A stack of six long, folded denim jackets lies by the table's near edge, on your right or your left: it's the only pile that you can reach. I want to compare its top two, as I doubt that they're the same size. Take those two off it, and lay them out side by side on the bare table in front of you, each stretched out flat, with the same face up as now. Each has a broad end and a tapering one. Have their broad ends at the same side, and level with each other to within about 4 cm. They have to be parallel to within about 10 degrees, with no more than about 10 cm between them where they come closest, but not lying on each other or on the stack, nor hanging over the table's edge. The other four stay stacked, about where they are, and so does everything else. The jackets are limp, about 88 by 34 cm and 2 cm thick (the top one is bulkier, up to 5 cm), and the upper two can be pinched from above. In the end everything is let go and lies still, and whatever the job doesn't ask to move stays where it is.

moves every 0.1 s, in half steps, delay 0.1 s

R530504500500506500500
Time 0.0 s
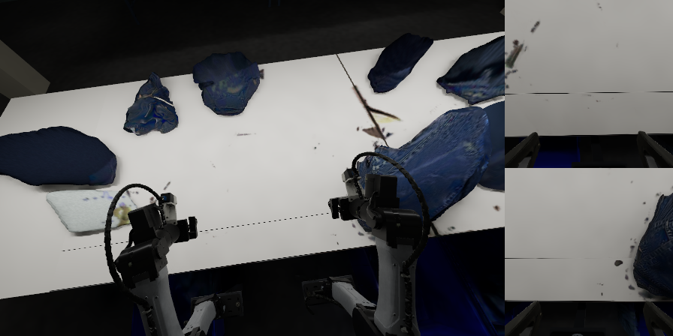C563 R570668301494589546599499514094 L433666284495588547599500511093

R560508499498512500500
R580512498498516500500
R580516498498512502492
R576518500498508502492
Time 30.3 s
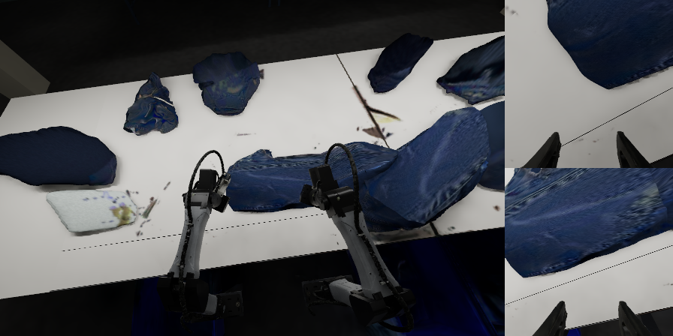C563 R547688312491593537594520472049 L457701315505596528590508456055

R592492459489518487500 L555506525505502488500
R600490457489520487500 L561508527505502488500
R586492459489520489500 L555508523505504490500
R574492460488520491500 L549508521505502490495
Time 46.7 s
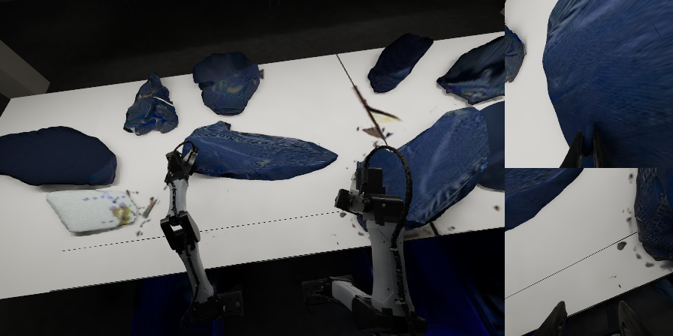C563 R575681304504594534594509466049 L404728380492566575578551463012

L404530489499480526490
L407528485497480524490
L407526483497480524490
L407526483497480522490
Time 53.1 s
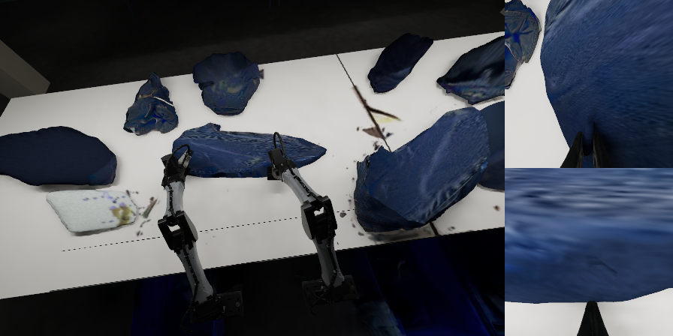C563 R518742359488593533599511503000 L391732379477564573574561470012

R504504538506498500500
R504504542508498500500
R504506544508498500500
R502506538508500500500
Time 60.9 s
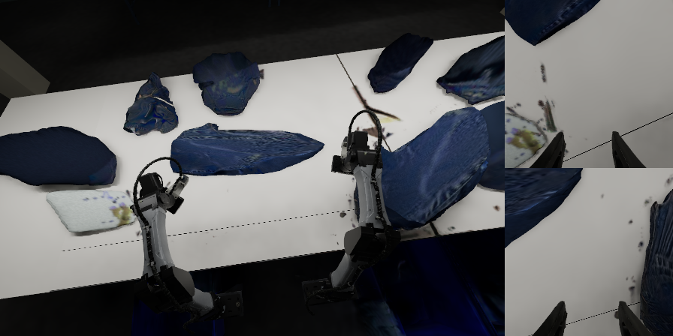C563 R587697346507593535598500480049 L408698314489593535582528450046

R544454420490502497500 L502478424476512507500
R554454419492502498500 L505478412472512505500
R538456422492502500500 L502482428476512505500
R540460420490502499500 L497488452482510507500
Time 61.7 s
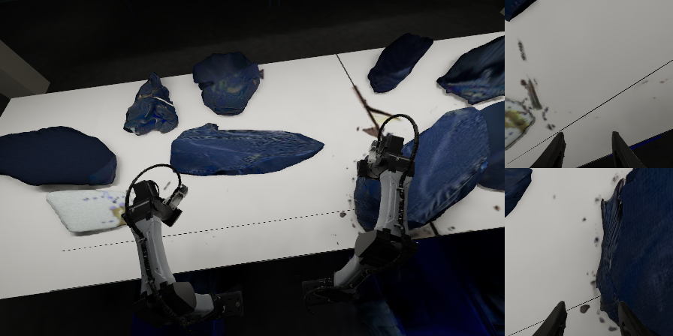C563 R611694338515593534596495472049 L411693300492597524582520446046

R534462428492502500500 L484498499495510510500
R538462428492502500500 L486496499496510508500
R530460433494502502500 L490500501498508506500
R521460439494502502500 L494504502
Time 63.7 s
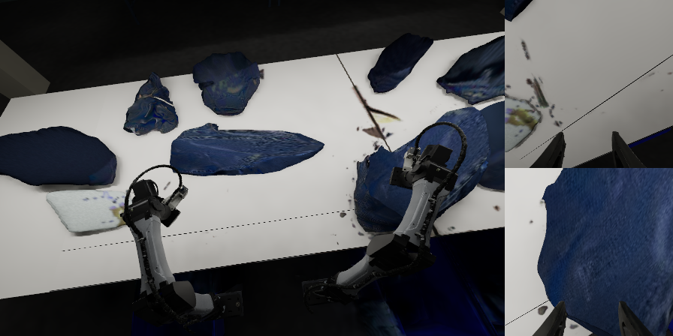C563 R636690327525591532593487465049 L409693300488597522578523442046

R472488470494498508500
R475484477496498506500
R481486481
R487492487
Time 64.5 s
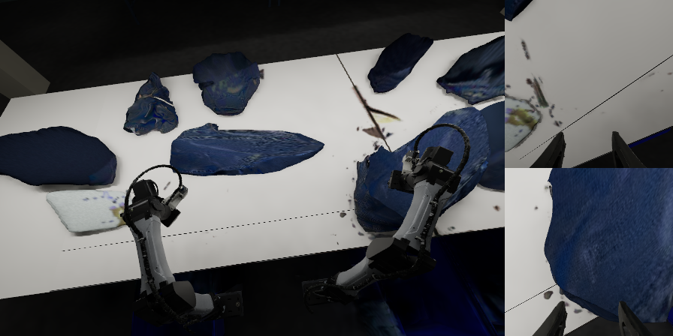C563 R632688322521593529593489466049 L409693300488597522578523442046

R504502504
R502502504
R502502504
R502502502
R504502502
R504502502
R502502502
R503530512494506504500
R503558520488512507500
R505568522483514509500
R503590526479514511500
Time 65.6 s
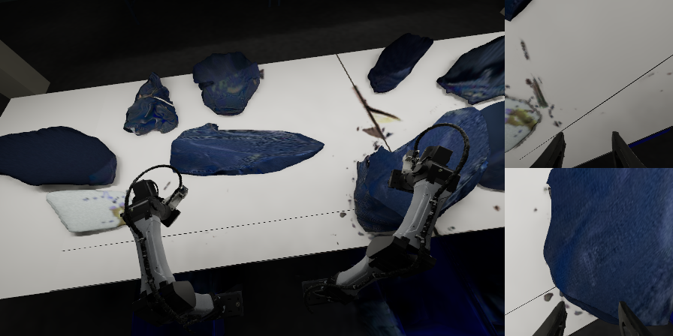C563 R633691324521594528593490464049 L409693300489597522578522442046

R499588522477516511500
R497574514479514509500
R498564508484512507500
R498558500488510505500
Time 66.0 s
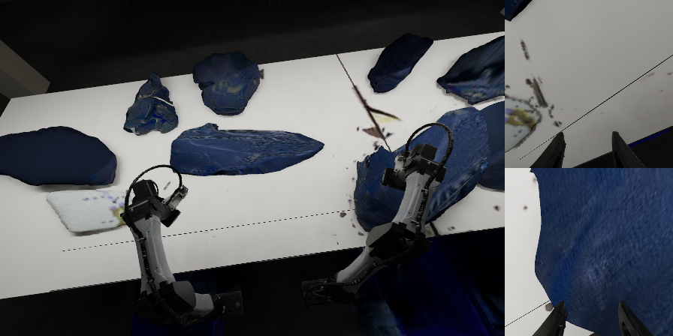C563 R633702328517597520591492460049 L409693300489597522578522442046

R498548496490508503500
R498552496490506501500
R500550498492506502500
R500548498492504502500
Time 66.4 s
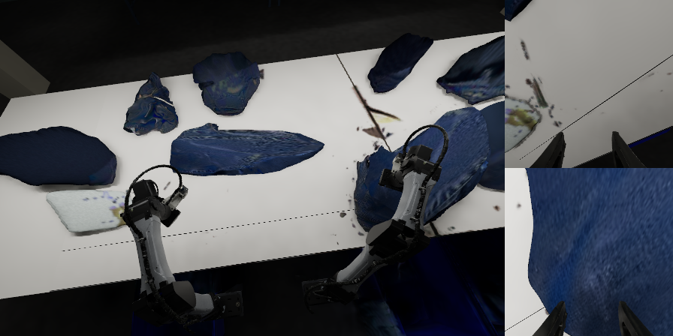C563 R633706328516597517591492459049 L409693300489597522578522442046

R500542500494504500500
R498536498494504500500
R498532496492504500500
R498526496494504500500
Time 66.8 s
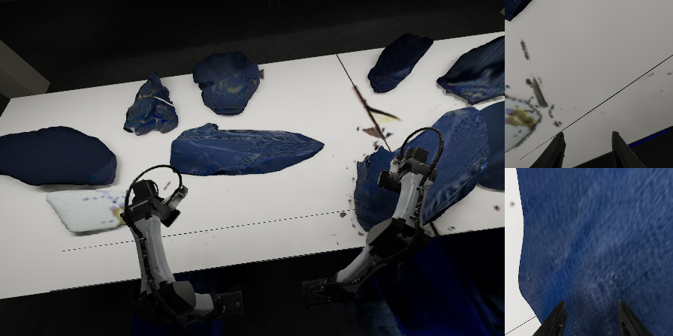C563 R634710328516597517591492458049 L409693300489597522578522442046

R498526496494504500460
R496530496494504502460
R494526494494504502470
R494526494494502502491
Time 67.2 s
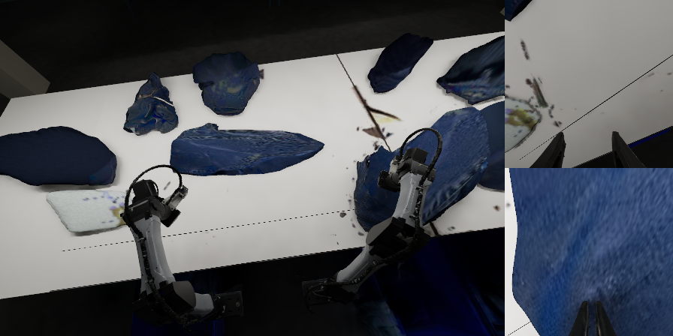C563 R634711328517597517590491458005 L409693300489597522578522442046

R492524494494502502500
R492520496494502502500
R492516496494502502500
R492514496494502502500
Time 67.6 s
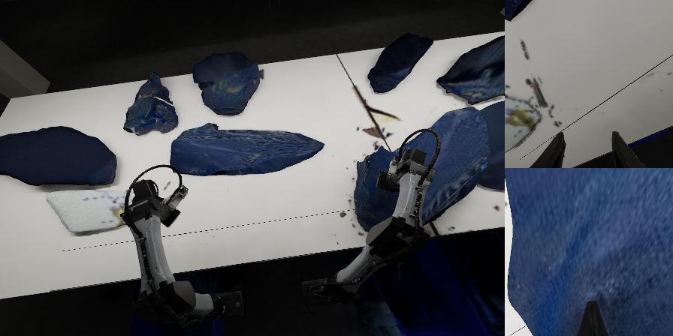C563 R634713328517597517590491458000 L409693300489597522578522442046

R492514496494502502500
R492514496494502502500
R492514494494502502500
R494514494494502502500
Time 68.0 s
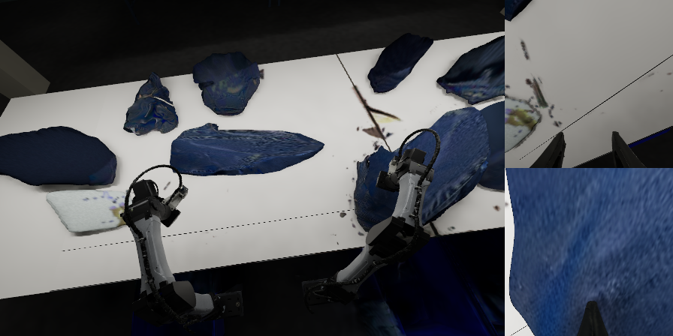C563 R634713329517597517590491458000 L409693300489597522578522442046

R496514492494502504500
R498512492
R498512494
R498510494
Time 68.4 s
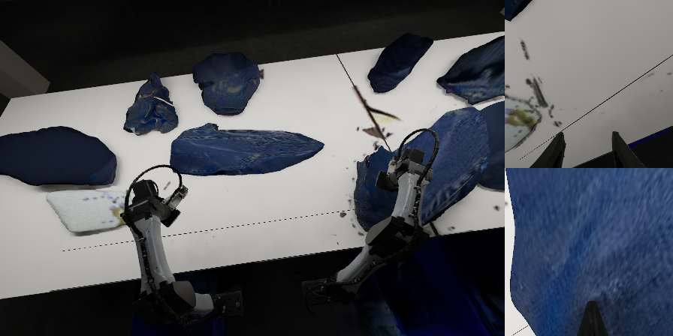C563 R634713329517597516590491457000 L409693300489597522578522442046

R498510494
R498508496
R500508496
R500508498
R500508498
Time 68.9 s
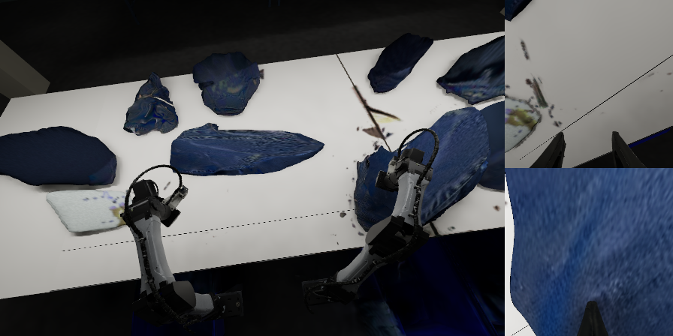C563 R634713328517597515590491457000 L409693300489597522578522442046

R500506498
R500506498
R500506498
R500506498
R500506498
R500506498
R500504498
R498504498
R498504500
R498504498
R500504498
R500504498
R498484498498500504525
R496466496495500510525
R492462494495500510540
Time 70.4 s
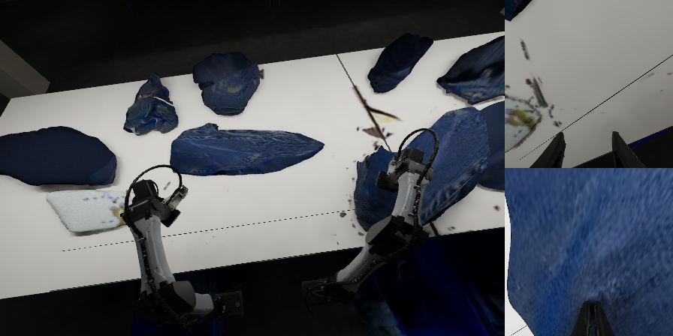C563 R634713328517598514590491457015 L409693300489597522578522442046

R488460491498500506532
R491472489500500500524
R505486490502502496505
R508484492504502494500
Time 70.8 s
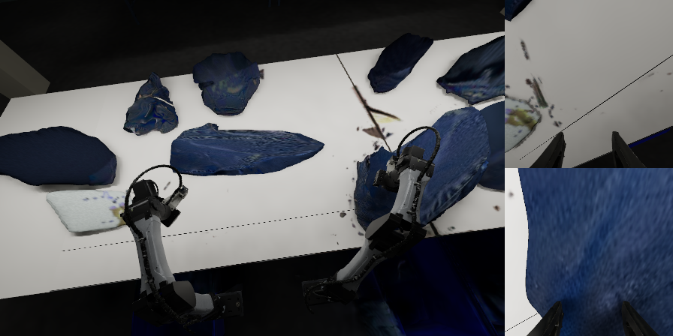C563 R631713329510599511591495458055 L409693300489597522578522442046

R508488492504502492500
R508492492504502494500
R508492492504502494500
R508498492
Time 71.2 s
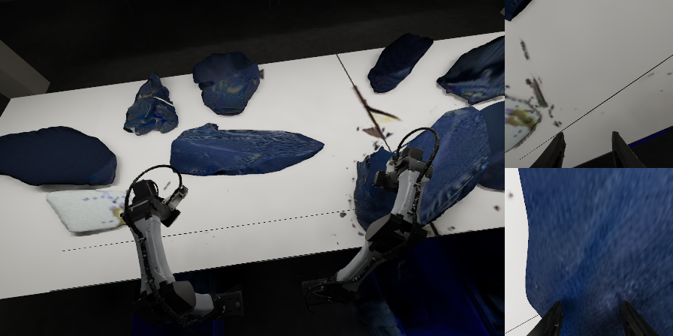C563 R631714328511599512591495458055 L409693300489597522578522442046

R508502492
R508506492
R508506492
R508506492
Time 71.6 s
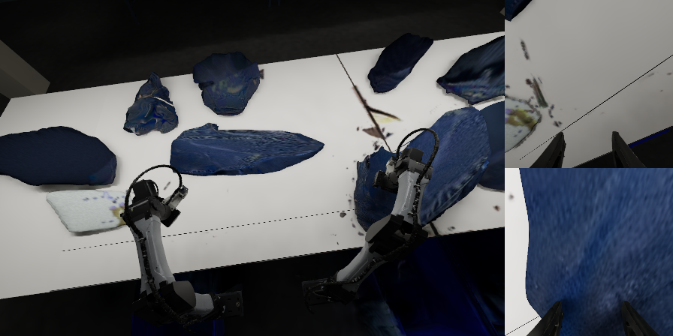C563 R631714329512598514591495458055 L409693300489597522578522442046

R508504492
R509504490
R507504490
R507504490
R507504490
R507504490
R507504490
R507504490
R507504490
R507504490
R507504490
R507506490496502498460
R507508490496502498460
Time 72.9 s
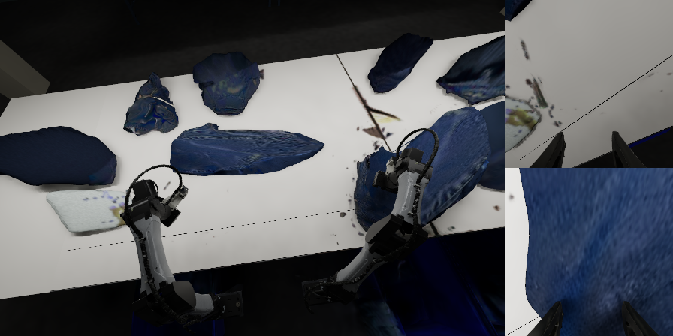C563 R631714329511598514591496459047 L409693300489597522578522442046

R515510487496504496462
R531506482496508494481
R531506482496510494483
R531504482496512494483
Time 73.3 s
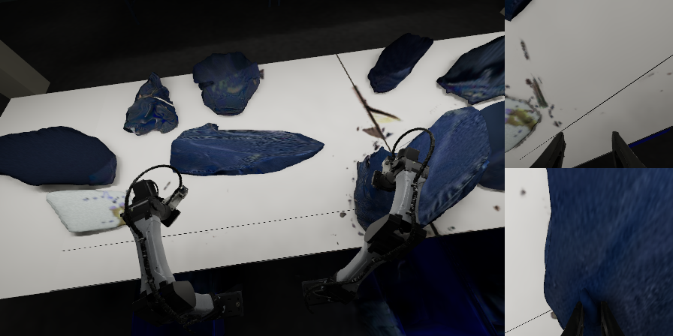C563 R628715330509599515593497462018 L409693300489597522578522442046

R531504482496512494483
R531504482496512494490
R531504482496512494490
R531504482496512494490
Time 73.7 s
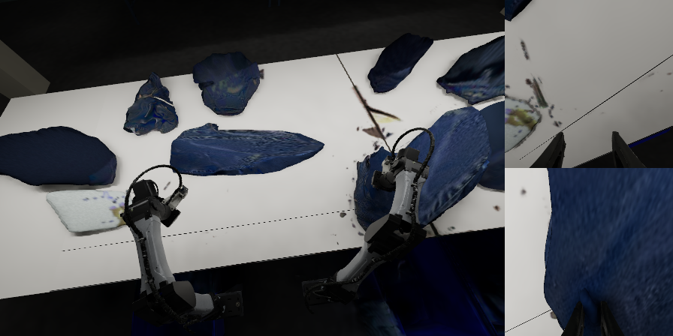C563 R628715330509599515593497463017 L409693300489597522578522442046

R531504482496512494490
R531504482496514494490
R531504482496514494490
R531504482496514494490
R531504482496514494490
R531504482496514494490
R531504482496514494490
R531504482496514494490
R531504482496514494490
R517492483494498494490
R503478484494482496490
R485468485494472496490
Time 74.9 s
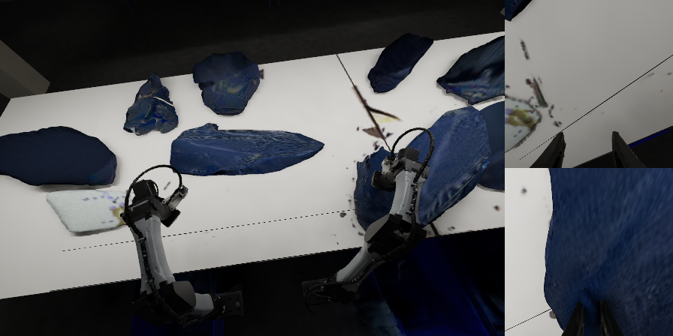C563 R628715330509599515594497466017 L409693300489597522578522442046

R467458486494466498490
R439456483494474500486
R413452475494480504487
R407452473494488506488
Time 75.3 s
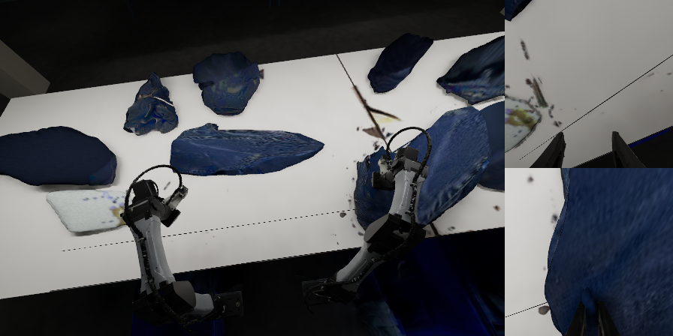C563 R628715330510598514597493479013 L409693300489597522578522442046

R384452468495494512488
R380452464495502512490
R374450459497510514490
R396450464499512514490
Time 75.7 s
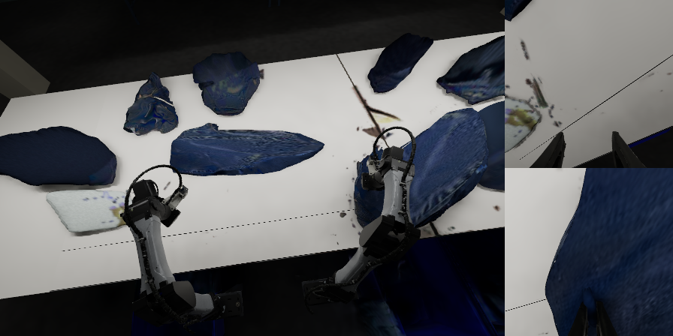C563 R616715329509599511599492485010 L409693300489597522578522442046

R400450467501514512491
R400450467503514512491
R386450466503516512491
R402450469503514512491
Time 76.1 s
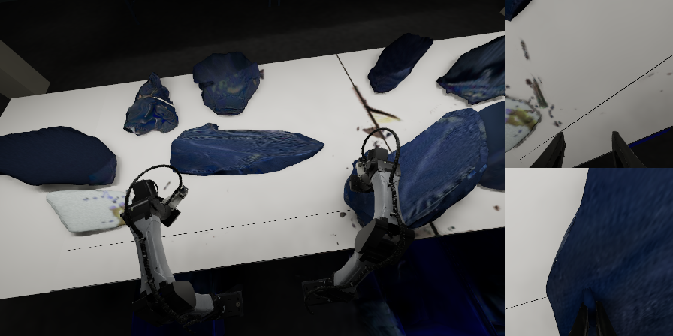C563 R604716326507599509598494483009 L409693300489597522578522442046

R401452471503516510491
R401454471505516510492
R392456468507518510492
R407456471507516510492
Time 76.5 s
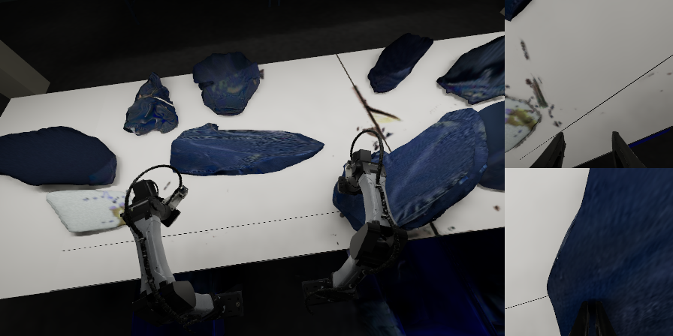C563 R591716324506600507598495480009 L409693300489597522578522442046

R409458475507516510492
R409460477509518511492
R397464475509518511492
R411460477509516511492
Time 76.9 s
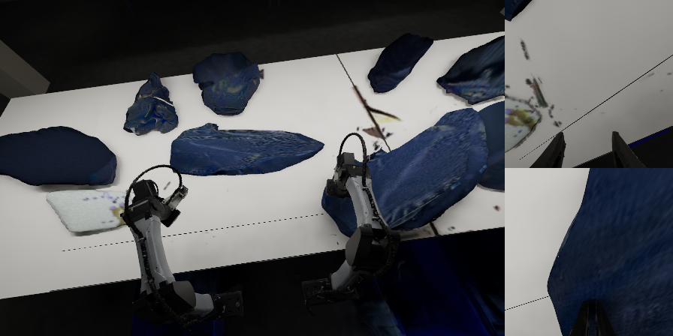C563 R579718321505600504597496477004 L409693300489597522578522442046

R415458485514514509500
R424456500522516507500
R416456502524516505500
R429452512526512505500
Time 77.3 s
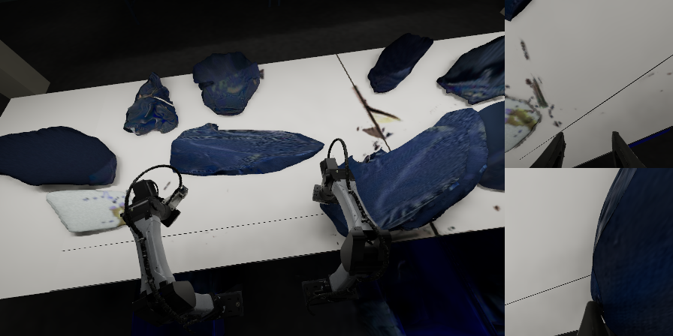C563 R565721314502600498596498473000 L409693300489597522578522442046

R427454518526512505500
R427458518526512505500
R413462511526512507500
R427460514526510507500
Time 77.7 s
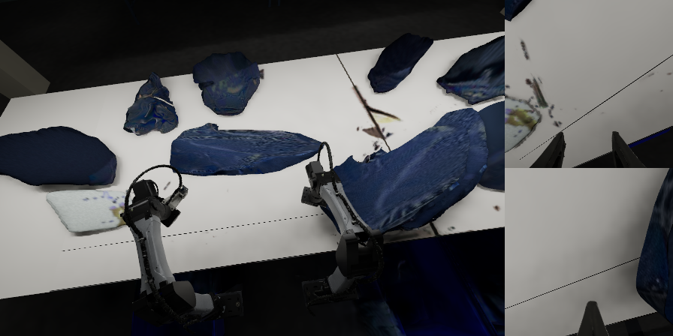C563 R554722312501600498595498469000 L409693300489597522578522442046

R427460516526512507500
R425458518526512509500
R411462515526512509500
R425464516524508509500
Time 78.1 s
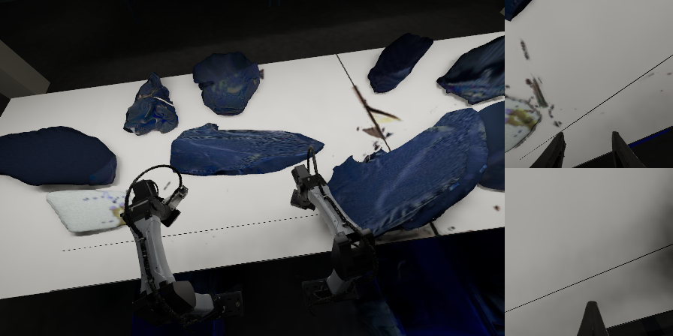C563 R543724310501600499594498467000 L409693300489597522578522442046

R423468516522510509500
R421474516518512509500
R407478515518512509500
R419474520518508509500
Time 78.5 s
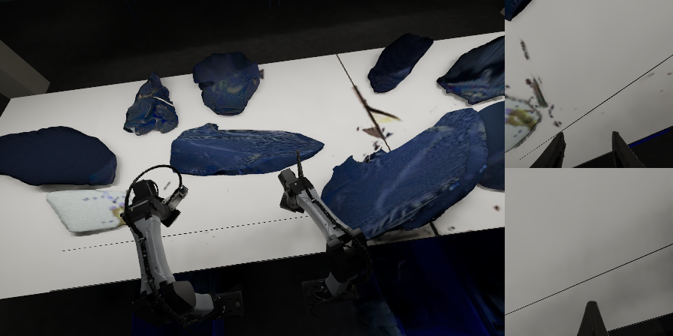C563 R532725308502600500593499464000 L409693300489597522578522442046

R417466526521510511500
R412462531521512513500
R400466529521512513500
R415466526519508513500
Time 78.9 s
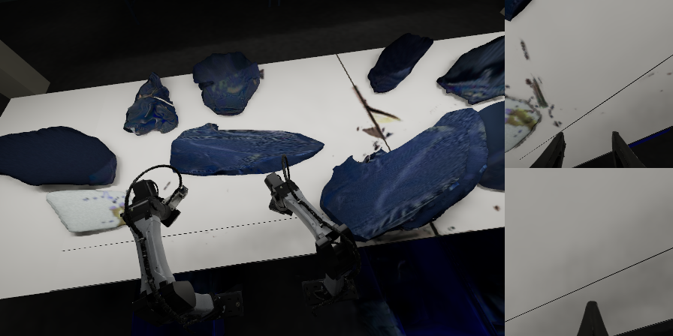C563 R521728307501600500592499462000 L409693300489597522578522442046

R415466522517508513500
R411464523517510513500
R395466522517510513500
R413466515515506513500
